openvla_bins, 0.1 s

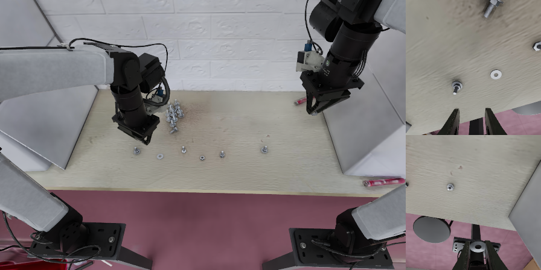R 261 -62 488, 3 60 80, 98 -18 10, 19. L -169 11 585, -3 60 80, 87 42 -28, 31. Camera 556, -2 -59 -81

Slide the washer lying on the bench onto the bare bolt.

128 128 128 128 128 128 39 137 132 128 127 133 134 89
